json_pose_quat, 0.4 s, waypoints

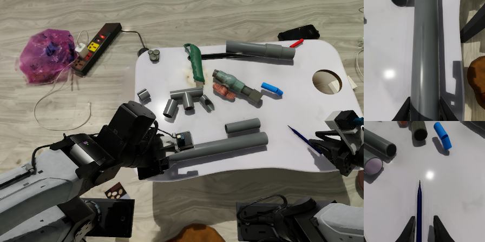R 199 -334 32, 52 50 -69, 70 -71 2, 26. L 149 39 27, 12 -54 -83, -97 -22 0, 35. Camera 53 -3 556, 34 3 -94, 3 -100 -2
{"right": {"position": [0.199, -0.334, 0.032], "rotation": [0.140, -0.849, -0.355, -0.366], "gripper": 0.026}, "left": {"position": [0.149, 0.039, 0.027], "rotation": [0.182, 0.749, -0.596, 0.227], "gripper": 0.035}}

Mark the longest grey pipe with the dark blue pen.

{"right": {"position": [0.195, -0.329, 0.013], "rotation": [0.154, -0.851, -0.349, -0.360]}, "left": {"position": [0.155, 0.042, 0.034], "rotation": [0.184, 0.746, -0.595, 0.236], "gripper": 0.000}}
